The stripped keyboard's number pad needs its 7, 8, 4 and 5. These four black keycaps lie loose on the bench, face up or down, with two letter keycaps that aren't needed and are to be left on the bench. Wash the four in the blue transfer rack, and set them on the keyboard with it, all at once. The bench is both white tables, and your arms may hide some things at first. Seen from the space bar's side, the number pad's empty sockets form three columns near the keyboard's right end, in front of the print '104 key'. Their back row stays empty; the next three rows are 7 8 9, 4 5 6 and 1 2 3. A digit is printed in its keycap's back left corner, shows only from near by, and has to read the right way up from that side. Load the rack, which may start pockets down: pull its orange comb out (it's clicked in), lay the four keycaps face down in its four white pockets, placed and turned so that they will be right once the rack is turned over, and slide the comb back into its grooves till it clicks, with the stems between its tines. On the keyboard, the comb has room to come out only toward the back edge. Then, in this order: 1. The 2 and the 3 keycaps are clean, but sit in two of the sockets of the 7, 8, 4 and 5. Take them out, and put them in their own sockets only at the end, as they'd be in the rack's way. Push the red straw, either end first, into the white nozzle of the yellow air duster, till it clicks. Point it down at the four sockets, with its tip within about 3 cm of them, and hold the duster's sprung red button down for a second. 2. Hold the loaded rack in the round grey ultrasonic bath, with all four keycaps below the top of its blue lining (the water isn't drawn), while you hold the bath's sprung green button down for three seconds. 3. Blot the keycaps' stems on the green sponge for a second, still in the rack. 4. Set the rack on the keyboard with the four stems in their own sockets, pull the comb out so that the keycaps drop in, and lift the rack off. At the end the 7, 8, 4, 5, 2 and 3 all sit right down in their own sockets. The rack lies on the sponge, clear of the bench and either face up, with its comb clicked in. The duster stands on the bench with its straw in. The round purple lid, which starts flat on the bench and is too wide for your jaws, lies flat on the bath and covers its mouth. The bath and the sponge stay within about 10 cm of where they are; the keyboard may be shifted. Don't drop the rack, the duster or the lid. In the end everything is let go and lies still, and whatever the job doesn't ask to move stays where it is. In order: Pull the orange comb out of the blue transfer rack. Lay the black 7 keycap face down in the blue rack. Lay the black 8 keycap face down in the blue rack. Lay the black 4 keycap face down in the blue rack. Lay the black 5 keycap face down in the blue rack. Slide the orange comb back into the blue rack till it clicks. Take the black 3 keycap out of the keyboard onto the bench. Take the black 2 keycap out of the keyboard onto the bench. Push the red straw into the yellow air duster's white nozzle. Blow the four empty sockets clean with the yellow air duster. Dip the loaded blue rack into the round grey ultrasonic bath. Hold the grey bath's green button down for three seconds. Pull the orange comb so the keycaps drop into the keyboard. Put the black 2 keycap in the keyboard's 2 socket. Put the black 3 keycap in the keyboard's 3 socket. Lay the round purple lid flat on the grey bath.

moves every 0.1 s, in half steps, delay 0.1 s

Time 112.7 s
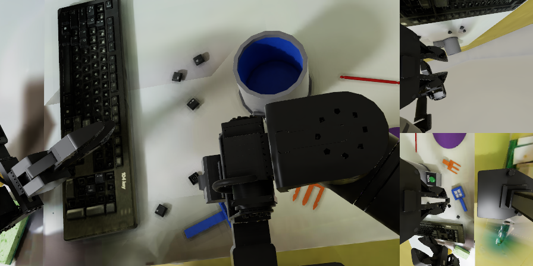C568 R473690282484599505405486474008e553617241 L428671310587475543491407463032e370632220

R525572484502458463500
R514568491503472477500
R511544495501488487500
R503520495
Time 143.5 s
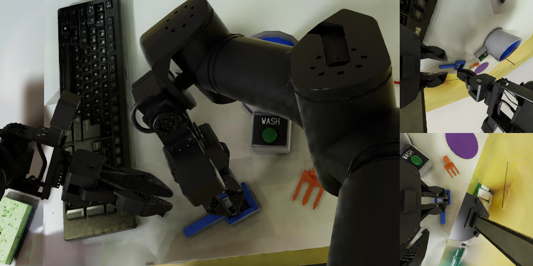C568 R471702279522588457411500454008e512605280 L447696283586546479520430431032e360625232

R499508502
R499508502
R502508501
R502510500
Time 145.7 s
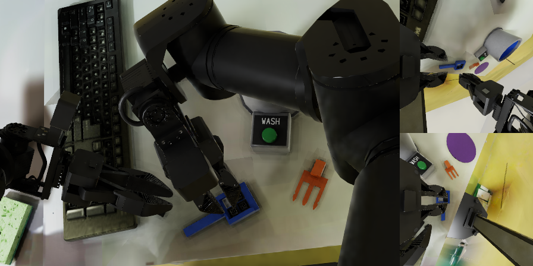C568 R470694279522588458412500453013e516602282 L447696283586546479520430431032e360625232

R505500503
R505500503
R505500503
R505500503
R505500503
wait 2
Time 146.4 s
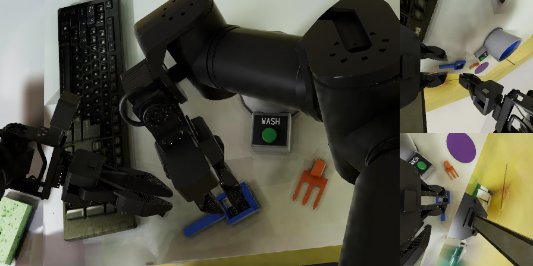C568 R471694279523588458412500453013e517602282 L446697286586549483525432431032e361626229

hold
L501504557514474515500
L500506615530448530500
L504494633536442531500
L507492628536442531500
L509494627535442529500
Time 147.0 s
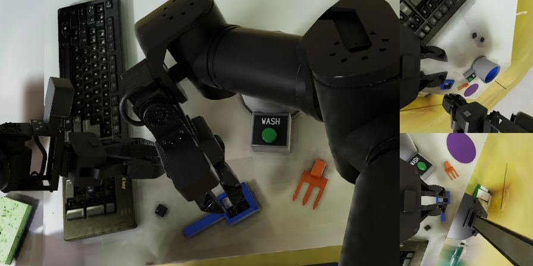C568 R471694279523588458412500453013e517602282 L444699313566568532569463437032e369630223

L511494627537442528500
L511496627537442528500
L516498624535442527500
L516522587525458519500
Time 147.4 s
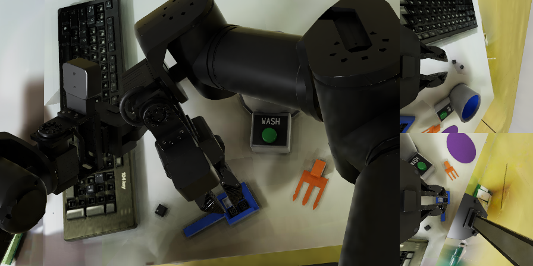C568 R471694279523588458412500453013e517602282 L442698338531565569593494464032e384635221

L520540553515474511500e551496535
L505534523506488507500e515494527
L508512506
L505498503
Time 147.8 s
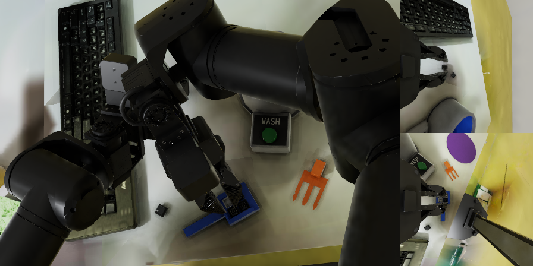C568 R471694279523588458412500453013e517602282 L444703345519562576597501475032e393635225

L505496503
L505496503
L505498503
L504498501
L504498501
L506498501
L506498501
L504498501
L504498501
L504498501
L506512501
L508528500500504498500
L505528497e484496518
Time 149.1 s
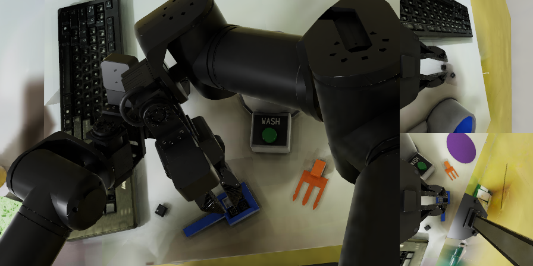C568 R471694279523588458412500453013e517602282 L446707344521562576596499474032e393635226

L500516500e478494520
L497504505
hold
L500500500500500500495
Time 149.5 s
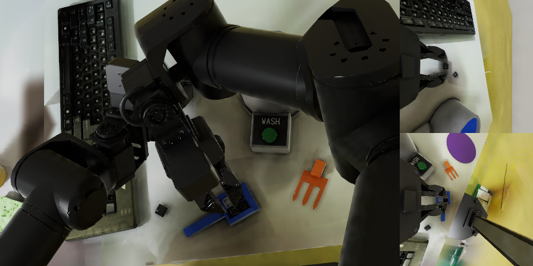C568 R471694279523588458412500453013e517602282 L446708345522562576596500473032e391634228

L500500500500500500495
L500500500500500500492
L500500500500500500492
L500500500500500500492
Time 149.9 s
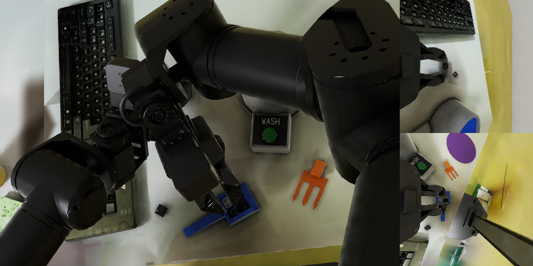C568 R471694279523588458412500453013e517602282 L446708345522562576596499473025e391634228

L500500500500500502492
L500500500500500502492
L500500500500500500492
L500500500500500500493
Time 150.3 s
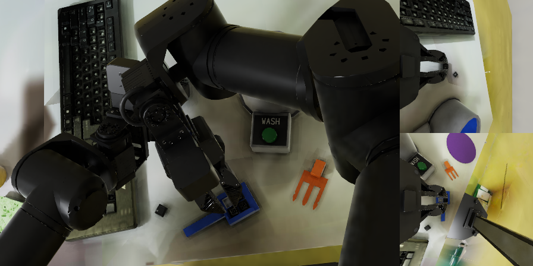C568 R471694279523588458412500453013e517602282 L445708345521562576596500473016e391634228

L500500500500500500494
L500500500500500500495
L500500500500500500495
L500500500500500500506
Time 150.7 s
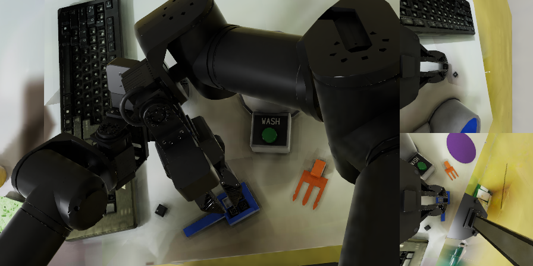C568 R471694279523588458412500453013e517602282 L445708345521562576596500473015e391634228

hold
hold
hold
R490474509502530516506 L500490500
R482446519503560532506 L500478500
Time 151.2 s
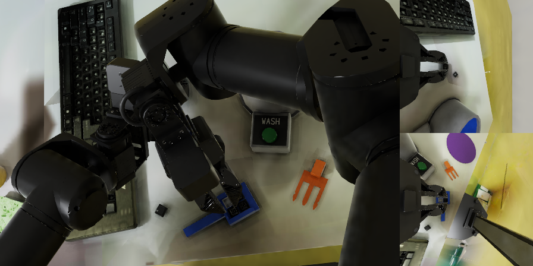C568 R469692279516589457408497460014e524601280 L446707344521562576596500473015e390635227

R485434526504570536505 L499452494504498489500
R478434520505568538500 L497434486505498478500e449502475
R477438518499568539500 L493436463506496455500e435502441
R484442518493566539500 L490440449512494436500
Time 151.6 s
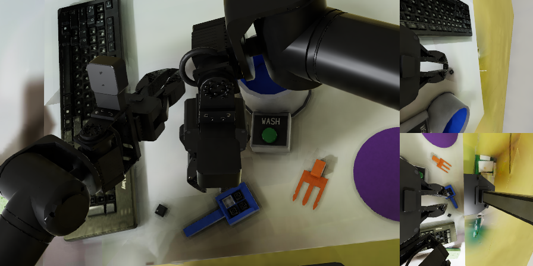C568 R465678286464586464407468517019e552596268 L447693340535550579594476474015e383635218

R484448518487564540500 L486456429508494428500
R484452518483562541500 L481460428504494427500
R486462518477560542500 L483454434501498426500
R486466518473558543500 L483454436501504426500
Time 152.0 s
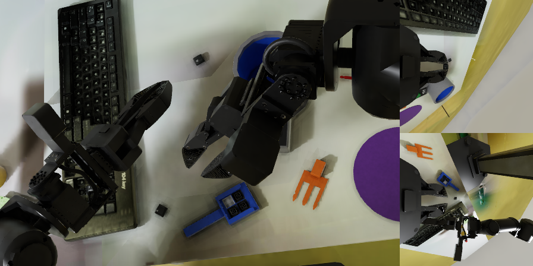C568 R461668291430567477434449555019e564594257 L446683328553526581571435474015e377635204

R486476518469554544500 L482452439499510426500e473488463
R488480519468550546500e504534456 L481458437494512430500e472490476
R488488519462544550500e485554462 L483458436492520432500
R486492520459542555500 L489456435492526432500
